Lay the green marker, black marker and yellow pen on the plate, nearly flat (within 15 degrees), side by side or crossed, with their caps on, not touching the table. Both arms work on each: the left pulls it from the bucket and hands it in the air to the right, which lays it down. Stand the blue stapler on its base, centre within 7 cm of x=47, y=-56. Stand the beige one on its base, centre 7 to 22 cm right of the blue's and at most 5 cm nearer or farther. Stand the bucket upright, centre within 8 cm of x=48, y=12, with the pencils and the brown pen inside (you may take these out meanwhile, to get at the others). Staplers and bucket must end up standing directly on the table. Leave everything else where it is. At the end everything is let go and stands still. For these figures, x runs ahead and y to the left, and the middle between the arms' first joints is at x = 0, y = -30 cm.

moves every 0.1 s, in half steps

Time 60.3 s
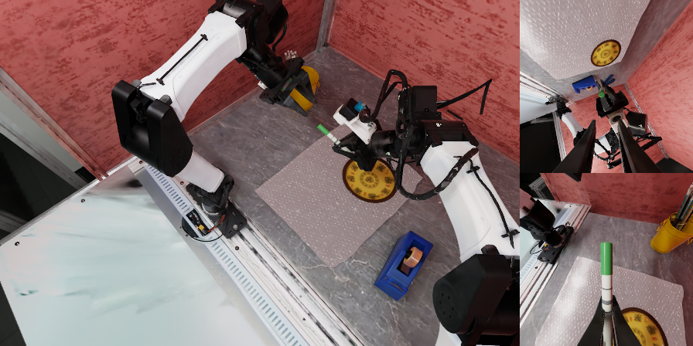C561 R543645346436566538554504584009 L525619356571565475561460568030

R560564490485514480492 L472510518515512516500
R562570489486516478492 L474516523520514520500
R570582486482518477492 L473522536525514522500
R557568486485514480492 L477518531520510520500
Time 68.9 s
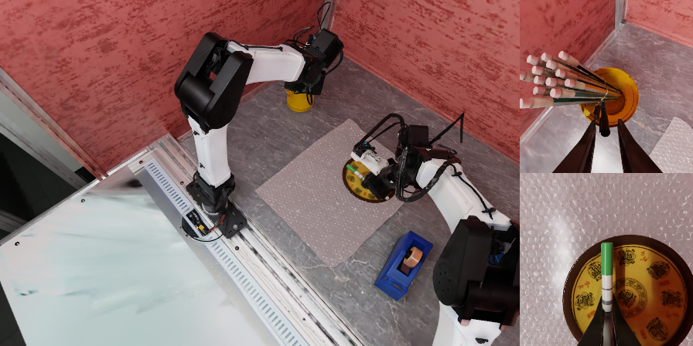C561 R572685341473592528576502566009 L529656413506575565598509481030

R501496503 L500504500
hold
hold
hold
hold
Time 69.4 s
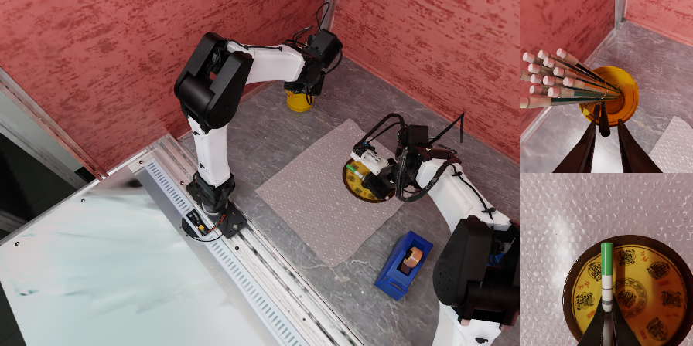C561 R572685342473592528576502566009 L529656413507576565598508481030

hold
R499498502503500499514 L500500500501500498470
R500498500500500500509 L500500500500500500470
R500500500500500500507 L498500499500500500489
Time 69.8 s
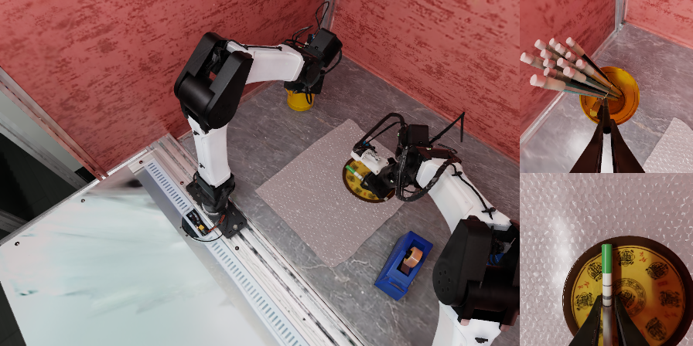C561 R572685342473592528576502566018 L529656414507575566598508481010

L500504496498500499491
L500504496498500499491
L500504496498500499491
L500504496
L500504496
L500504496
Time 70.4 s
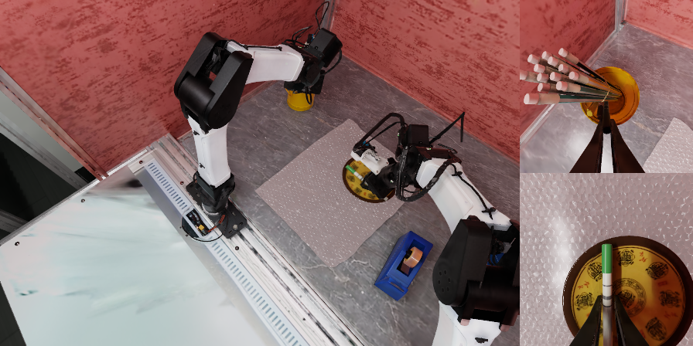C561 R572685342473592528576502566018 L529656414507575566598508481010

R501456498 L498474484
R502414495502500501500 L499446473
R495392487507494508522 L497408457
R487386475511488514522 L498374446
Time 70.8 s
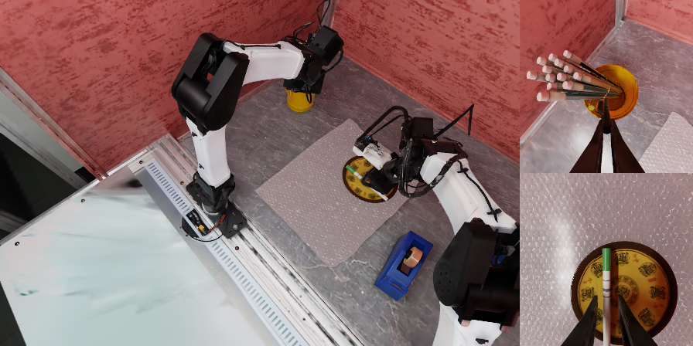C561 R571678342472592528575503566033 L528652411506577563598509480010

R481396465514482522512 L499360445
R476408465519478526500 L490372445
R471428463518476528500 L481392445504494502491
R473452468513480524500 L479424460502494505491
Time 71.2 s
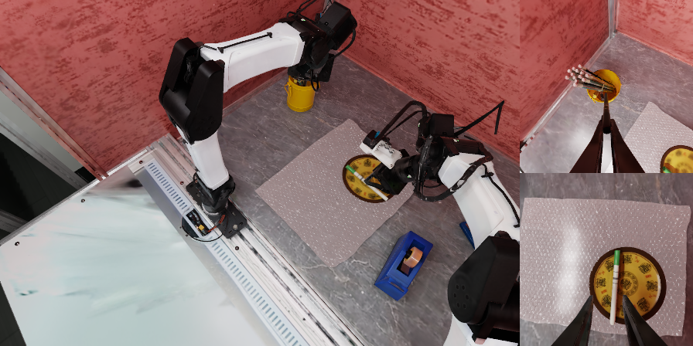C561 R570668338461587531569506573039 L530635403510576564597506478010

R471452472515480524500 L479422460503494503491
R469446471517480525500 L478414457503494503491
R468436468520478529500 L479398449504494500491
R475434478522482523500 L479408458505496498491
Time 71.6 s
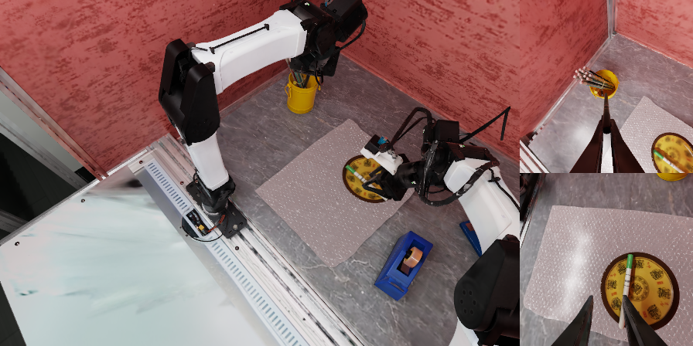C561 R567666334449581530561510578039 L531626397510577563597506478010

R472432474523480526500 L481412454501498492491
R468434468524478529500 L485414451499500487491
R467434466524478530500 L495412447497504481491
R467430466525476533500 L504430427493510473491
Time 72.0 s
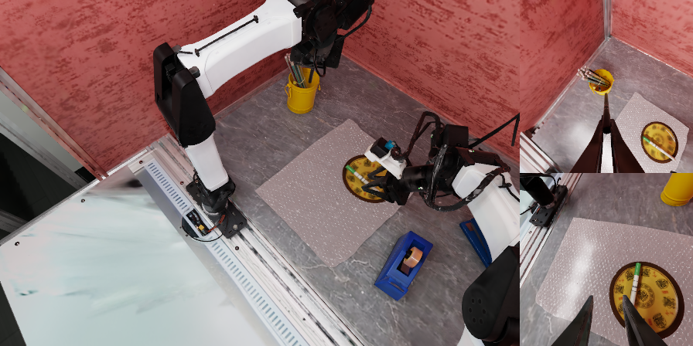C561 R564662331438572530553510584039 L531616391515578561597500476010

R464426462526474534500 L506452413488512468491
R465430460525476533500 L507472411487512470491
R465432456523476532500 L510494410485512471491
R464430458521476531500 L514508410484512473491
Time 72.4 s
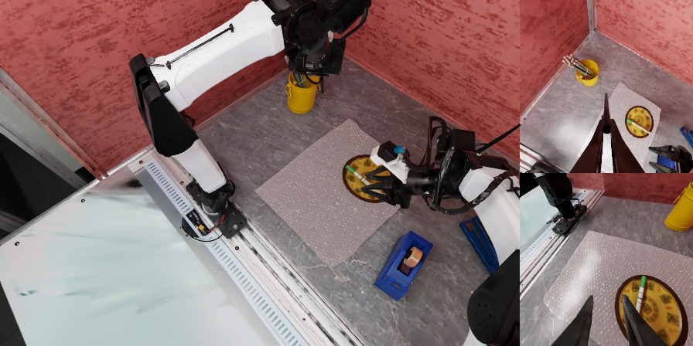C561 R561656328426561529542508590039 L532614378530579554594485469010

R465430456520476533500 L520512408483512470491
R471438463516482527500 L520496437490508474491
R473438464518482528500 L519492438489506471491
R473436462517482530500 L519496434488506468491
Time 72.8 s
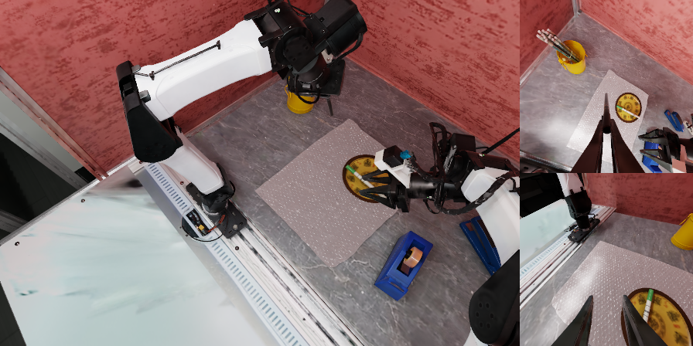C561 R557652324418551525532506594039 L534618366540580545590474465010

R472432459518478532500 L517504418484510467491
R478440466514484526500 L515494439489508471491
R483454475512490523500 L511492441486506472491
R486472478504494520500 L510498434484508473491
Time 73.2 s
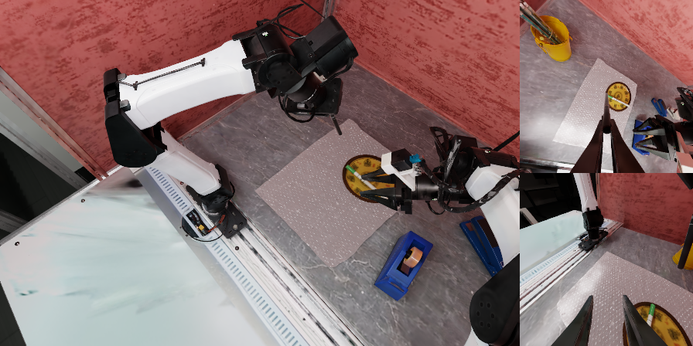C561 R555646321412542522524499597039 L535621355551579536585463462010

R489476480501494518500 L504510418479512473491
R490482482499496517500 L504500438485510476491
R493484486496498514500 L503498440483508475491
R496486489497500512500 L505502434481510474491
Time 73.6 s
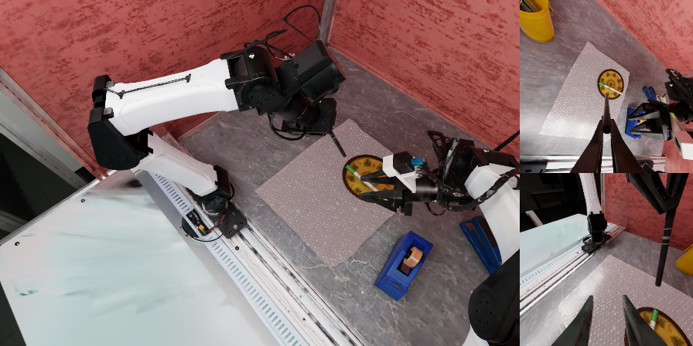C561 R554645319410539520521499598039 L534626344559577525579453461010

R497486492495502511500 L503510420478514475491
R498486495495502511500 L503500440482508477491
R498486495495502511500 L505496450484506477491
R498486495496502509500 L506498457484506477491
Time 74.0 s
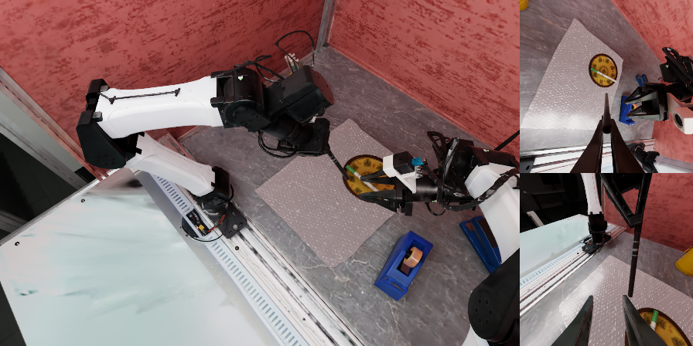C561 R554645319410538520521499598039 L533630334565575513573444461010

R499486493496502509500 L504502456485506480491
R499488493496502509500 L504498462486506483491
R499488493496502509500 L508492468488504483491
R498486495496504509500 L507490475490504484491
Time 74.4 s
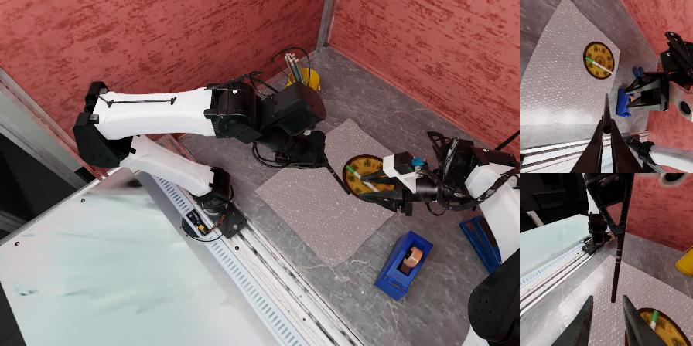C561 R554645319410538520521498598039 L533634328568573506569439462010

R498486495496504509500 L505488478491504485491
R498488495496504509500 L505486480493504486491
R497488492496502509500 L507484485495502487491
R497488492496502509500 L505486485495502487491
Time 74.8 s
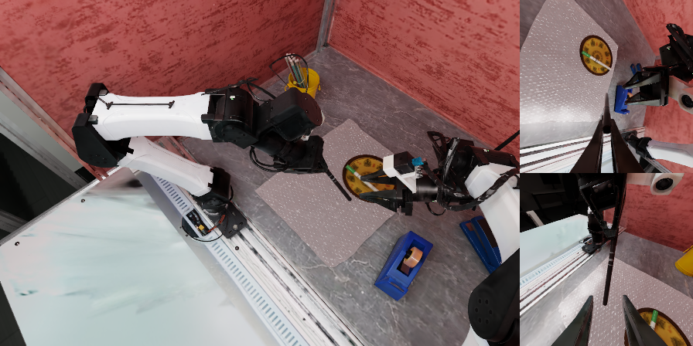C561 R554645320410538520521498598039 L532635326570572502567436463010

R497488492496502509500 L505488485494502489491
R497486492495502511500 L505488485494502489491
R497488492495502511500 L505484489496502489491
R497488492495502511500 L505482494498502490491
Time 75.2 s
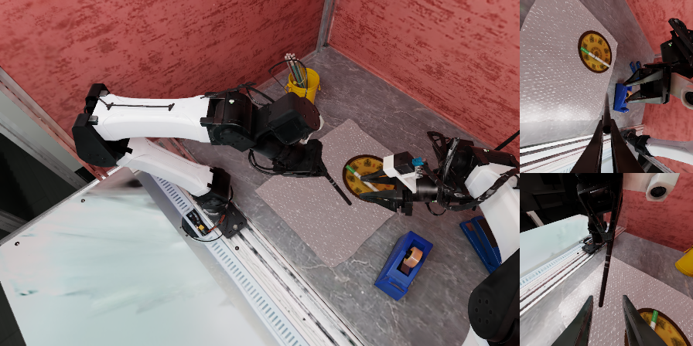C561 R554644319410538520521498598039 L532636324570571500566434464010

R497488492496504509500 L506480496500500491491
R499488493494504508500 L506480496500500491491
R499488493496504509500 L505480498500500491491
R497488492494502508500 L505480498500500491491
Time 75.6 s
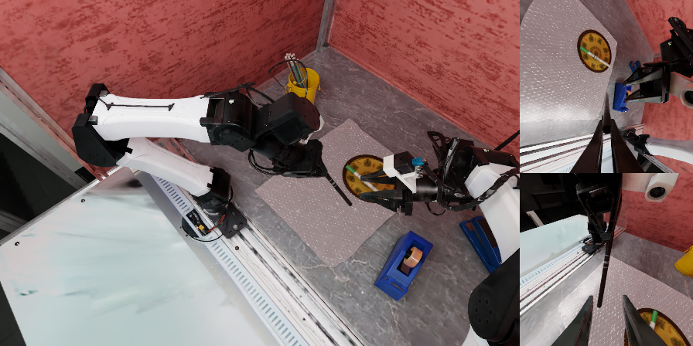C561 R554644319410538520521498598039 L532636324571571500566434464010

R497488492494502508500 L505480498500500491491
R497488492494502508500 L505480498500500491491
R497488492494504508500 L505480498500500491491
R497488492494504508500 L505480498500500491491
R499490493496502509500 L505482498501500492491
R499490493496502509500 L503486499501500494491
R499490493497502507500 L502490501
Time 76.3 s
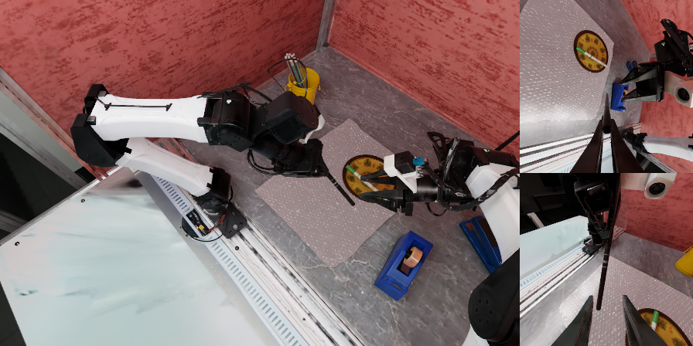C561 R554644319409537520521499598039 L533635324573569499564432464010

R498490495497502507500 L503492503
R498492495497502507500 L503494503
R498492495497502507500 L503494503
R498492495497502507500 L501496503
R498492495497502507500 L501496503
R498492495497502507500 L501496503
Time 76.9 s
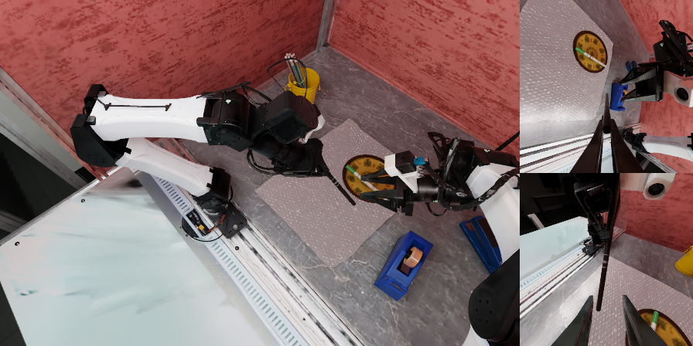C561 R554644319409536520521499598039 L533634324573568499563432464010

R498494495496502505500 L501496503
R498496495 L501496503
R498498495 L501496503
R498498495 L501496503
R498498495 L501496503
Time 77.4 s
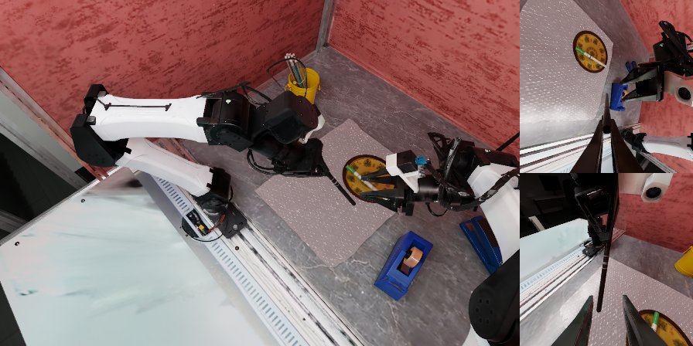C561 R553643319409535521522500598039 L533634324573568499563432464010

R498498495 L501496503
R498498495 L501496503
R499496497 L501496503
R499494497 L502496501
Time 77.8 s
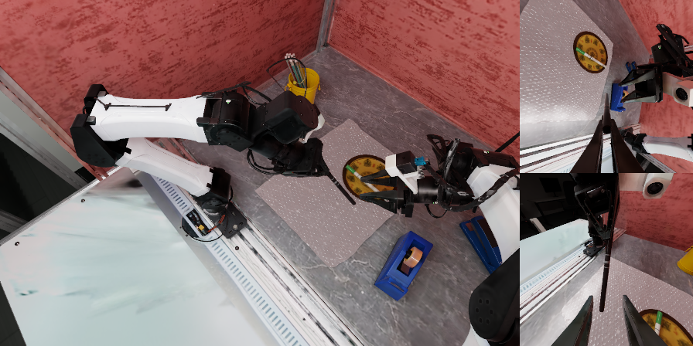C561 R553644319408535520522502597039 L533634324573568500563432464010

R498492499 L502496501
R498492499 L502496501
R476500500495508502500 L500498500
R454506504488514503500
R460500506493514501500 L501500498
R454484523503512499500
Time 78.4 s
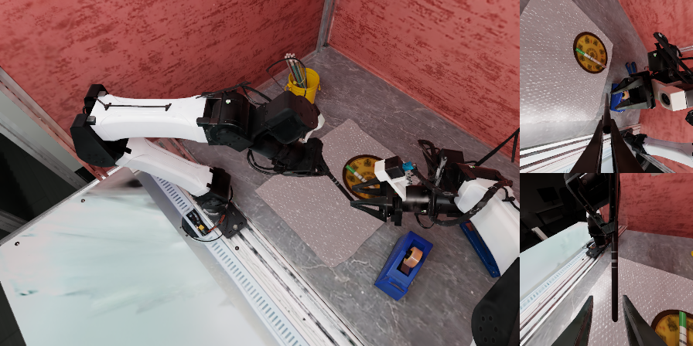C561 R548648316409535521528514595039 L533634324573568500563432464010

R464482532507512499500
R467490529505512498500
R467492529508508497500
R473490530511504494500
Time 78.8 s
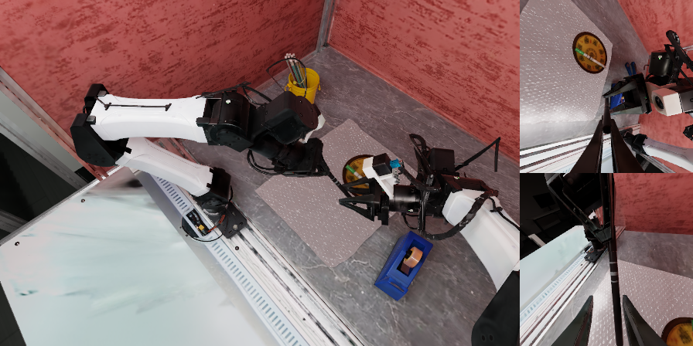C561 R543649317409534524531520593039 L533634324574568500563431464010

R479488528514502493500
R482488525515502491500
R485492519515502491500
R484494517513502491500
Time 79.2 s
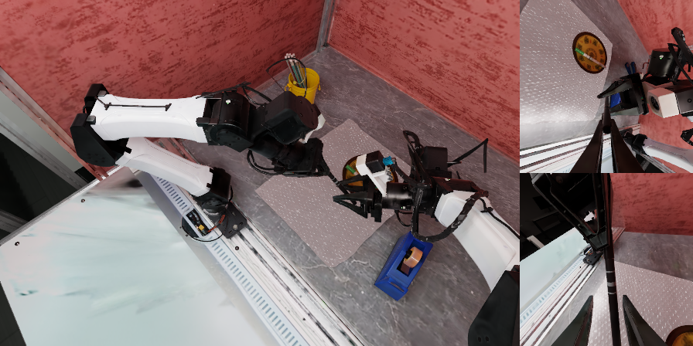C561 R540649319409533524532520593039 L533634324574568500563431464010

R484492517515502491500
R485488518515502491500
R490486517515502491500
R495484515517502492500
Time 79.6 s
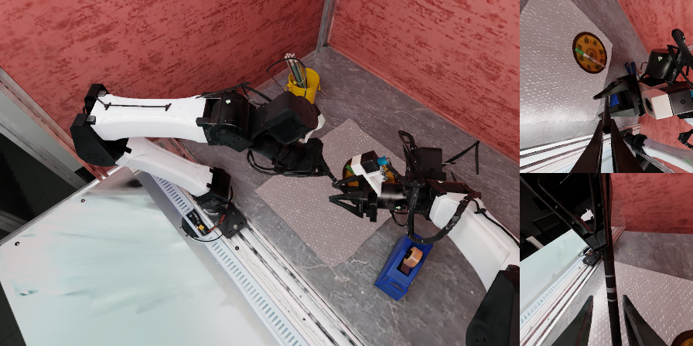C561 R538650320409533524532521592039 L533634324574568500563431464010

R496482514517500492500
R497484512515500491500
R497482512515500491500
R497482512515500491500
R497482512515500491500
R497482512515500491500
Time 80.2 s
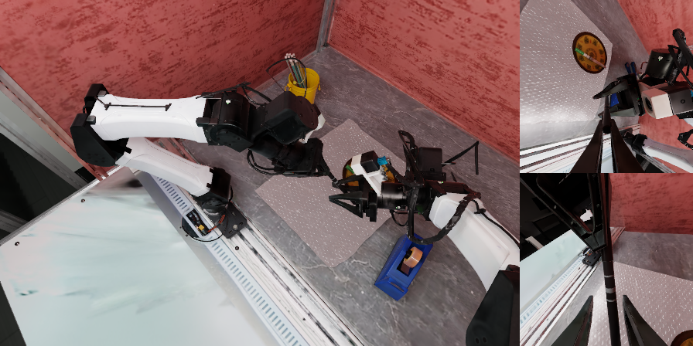C561 R538650320409534524532520592039 L533634324574568500563431464010

R497482512515500491500
R497482512515500491500
R497484512514500493500
R500488511511500496500
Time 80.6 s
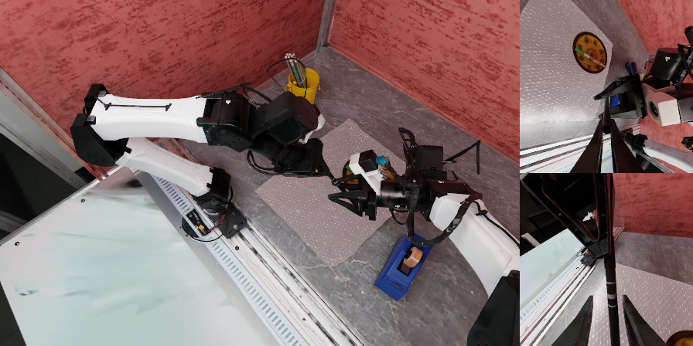C561 R538649320410535526533516593039 L533634324573568500563431464010

R500494509508500497500
R501494507505500498500
R501494507
R501494507
R501494507
R501494507
R501494507
R499494506
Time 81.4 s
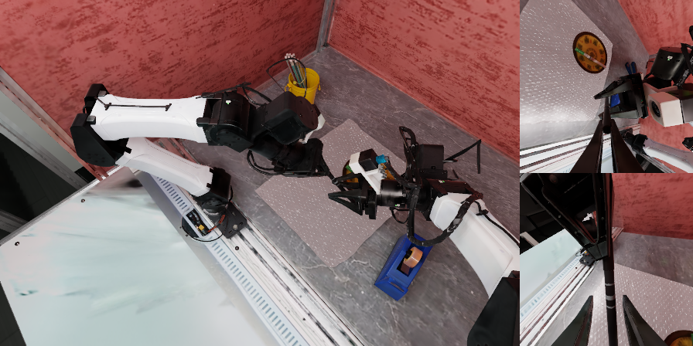C561 R538649321410535526533515593039 L533634324573568500563431464010

R500496504
hold
hold
R499500502503500499460
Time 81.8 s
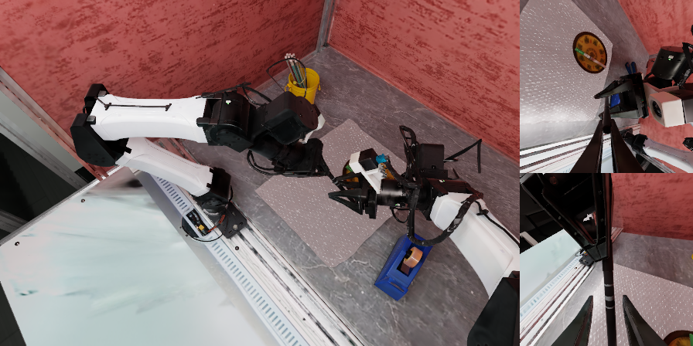C561 R538648321410536526533514593028 L533634324573568500563431464010

R499500502503500499460
R499500502503500499483
R498498499499500502492
R498498499497500501493
R499500497497500503493
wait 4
L499500502499500502521
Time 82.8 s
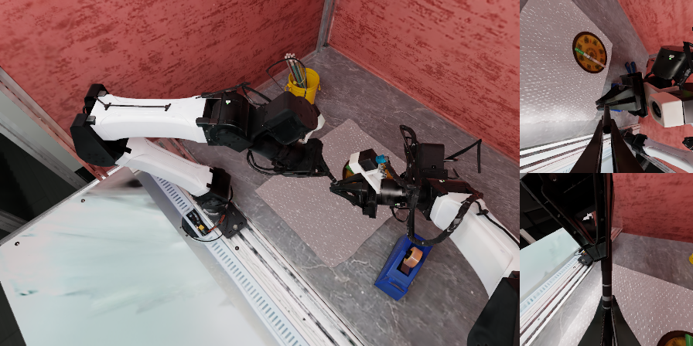C561 R538648321411536527533512594008 L533634324574568500563431464012

L499500502500500500521
L500498500500500500516
hold
hold
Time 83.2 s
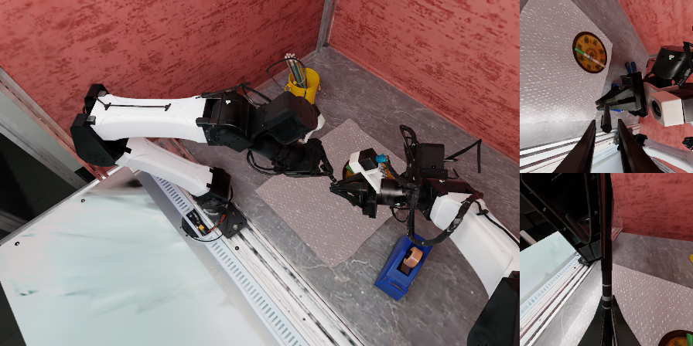C561 R538648321411536527533513593008 L533634324574568500563431464030

hold
R505504502499502497493 L479480508
R512508508498504495493 L460460515
R532524521492510483493 L451454540505502504500
R550538536488518473493 L450452557511504505500
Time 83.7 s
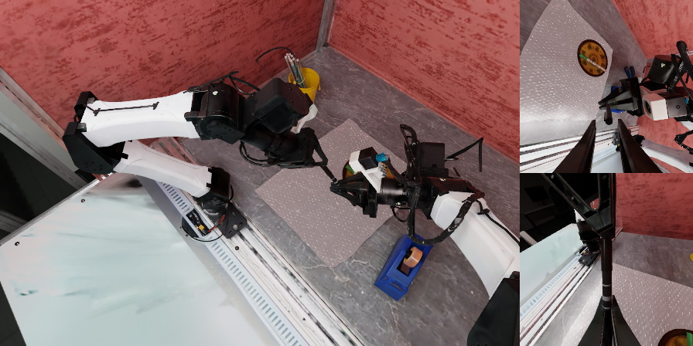C561 R539647322412538527534513593008 L529629329575566504564431466030

R553546537487518470493 L461474548511508509500
R559566535482520468493 L471498544513516515487
R559576531477520468493 L481508546515518516487
R560576532478520466493 L487508562518516515493
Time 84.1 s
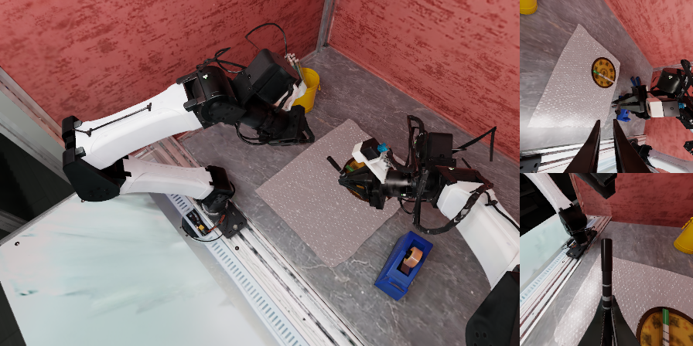C561 R545651328419550532544513589008 L524628342570570513569438464017

R552564526483516470493 L495502541514520508500
R554562526483516470493 L497500540515520507500
R558566528481518469493 L498502548517520506500
R562570532480520467493 L500508564519516506500
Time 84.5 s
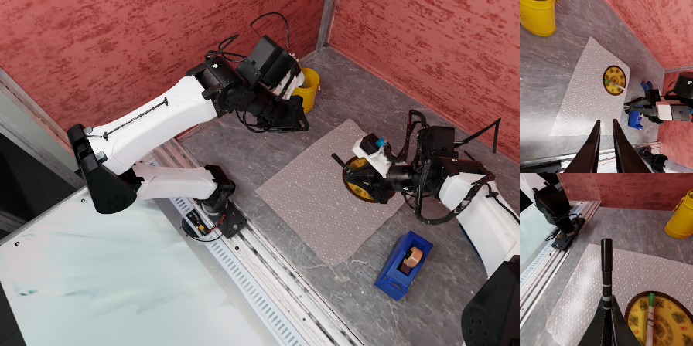C561 R551655332428560534551512585008 L523631353565574517573446459017

R556566523482516472493 L504502550518516504500
R558566522480518471493 L507502552519518502500
R559564524480518471493 L509506559522516501500
R566566530479520469493 L506508575523512502500
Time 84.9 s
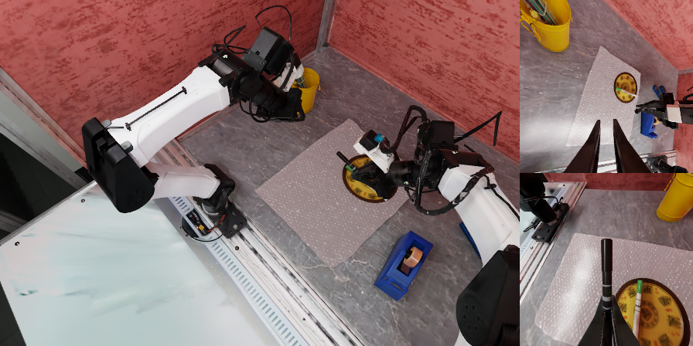C561 R557660336438570535557510581008 L522635363561576522575453454017

R558562522481518474493 L509508559520512500500
R560566518480520471493 L509514559519512502500
R562568519478520470493 L508518565521512503500
R566568528477522468493 L505526577522510505500
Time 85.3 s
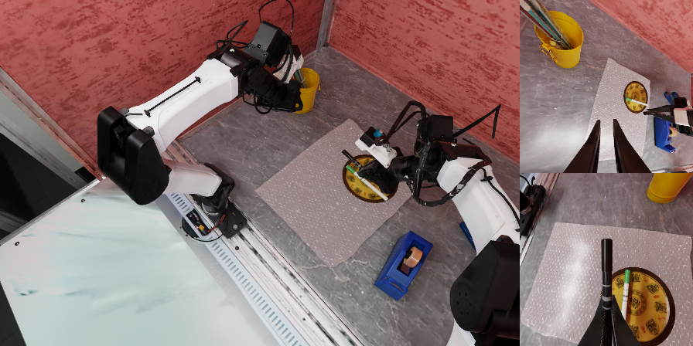C561 R563664340449578535564508576008 L521638375558576528577460450017

R558562522482518472493 L505522562518510504500
R559564516480518471493 L506518564520510505500
R561566515478520470493 L506518570523510504500
R568568524477522468493 L503524585524506506500
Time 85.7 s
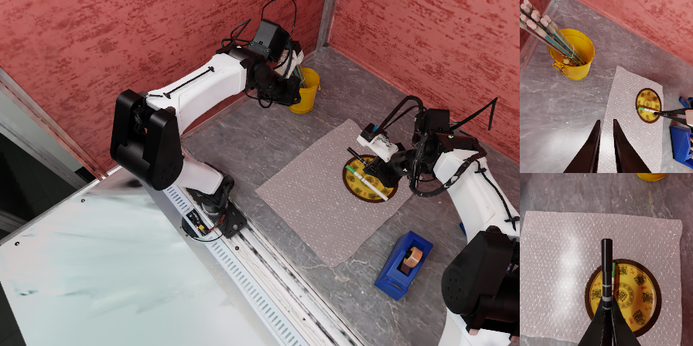C561 R569668345460585534570504571008 L521643385556576533577467446017

R559564516480518471493 L502520569520506505500
R546556501483514479493 L502518569522506505500
R533546491485510484493 L501516571522506505500
R527538494490506489493 L500520572521506507500
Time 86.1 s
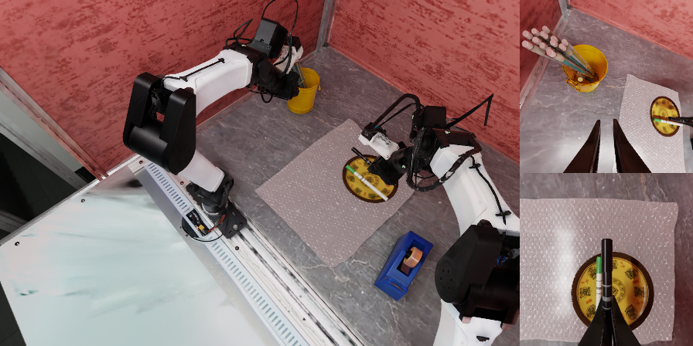C561 R573672346469589532574502567008 L521647396553575539578475443017

R524536495491504491493 L501518566519504506500
R521534498493504492493 L503506552516506503500
R521536498493504492493 L504498546515504500500
R521536498493504492493 L503496541515504500500
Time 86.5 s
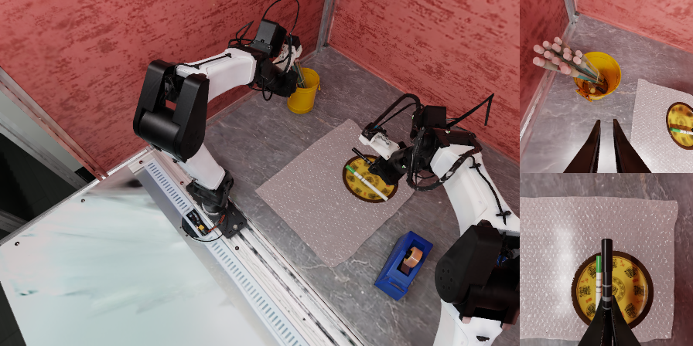C561 R573672346469590532574502567008 L520651403551575543579481441017

R521536498493504492493 L505496537513504501500
R521536498493504492493 L505496533511504500500
R521536498493504492493 L504494530509504500500
R519536497492504494493 L504492530509504500500
